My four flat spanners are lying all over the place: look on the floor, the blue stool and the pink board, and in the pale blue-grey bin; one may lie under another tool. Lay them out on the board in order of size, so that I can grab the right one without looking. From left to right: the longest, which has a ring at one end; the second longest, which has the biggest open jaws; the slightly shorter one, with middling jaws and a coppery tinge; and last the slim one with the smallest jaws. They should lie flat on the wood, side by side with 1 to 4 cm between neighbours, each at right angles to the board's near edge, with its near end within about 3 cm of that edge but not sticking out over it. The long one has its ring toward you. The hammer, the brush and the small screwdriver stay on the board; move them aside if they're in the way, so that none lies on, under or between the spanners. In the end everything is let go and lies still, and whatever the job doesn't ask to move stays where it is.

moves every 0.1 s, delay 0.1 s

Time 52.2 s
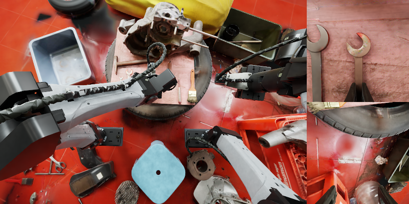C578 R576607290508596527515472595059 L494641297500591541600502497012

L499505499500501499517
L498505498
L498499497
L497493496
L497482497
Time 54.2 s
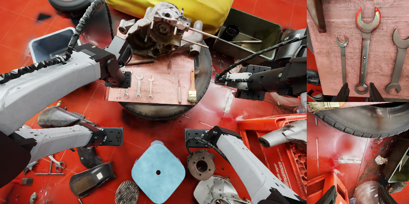C578 R576607290508596527515472595059 L461632299497599511600503498030

L493495494493504496500
L495495495494504496500
L496496495494504497500
L496498494494503497500
L495499494493503497500
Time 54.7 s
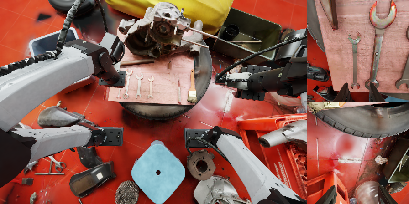C578 R576607290508596527515472595059 L457631298497600506600503496030

L497499495494502497500
L501498495495503497500
L504498495497503496500
L504498495497502496500
L504498495497502496500
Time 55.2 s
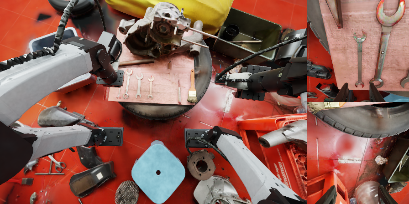C578 R576607290508596527515472595059 L455631298496600503600504495030

L504498495497501497500
L503498496498501497500
L502499498
hold
hold
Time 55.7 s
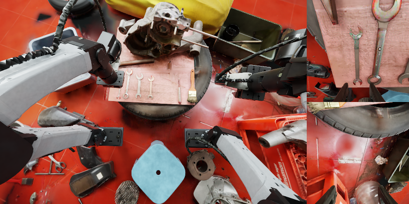C578 R576607290508596527515472595059 L456631297499600500600501494030

hold
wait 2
L499508501
L499517501
L499523500
L498526499500499501500
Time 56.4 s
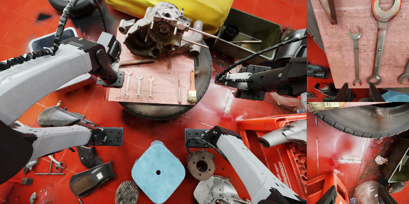C578 R577607290508596527515472595059 L456632297500600500600500494030

L498524501
L498521503
L498518503
L499517502
L499515499
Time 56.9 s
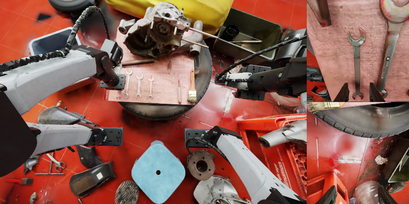C578 R577607290508596527515472595059 L455639297500600500600500494030

L498516497
L498513497500499501488
L498510498500499501488
L498507499500499501493
L498507498
